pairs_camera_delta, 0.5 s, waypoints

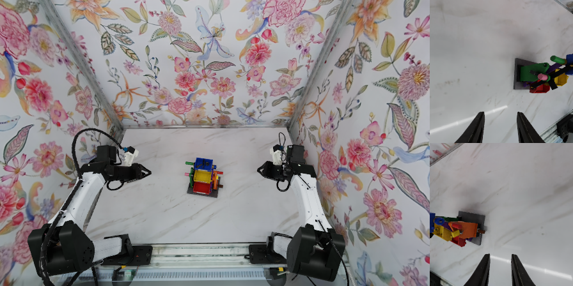R 214 126 818, -43 10 90, 87 31 38, 25. L -313 138 818, 51 16 84, 84 -29 -46, 38. Camera 901, 0 -64 -77

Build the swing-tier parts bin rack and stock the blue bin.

R: position x=-1 y=+0 z=+0 rotation rx=+0.0 ry=-0.1 rz=+0.3 grip=+1 | L: position x=-15 y=-9 z=-3 rotation rx=+2.3 ry=-5.8 rz=-3.7 grip=+1
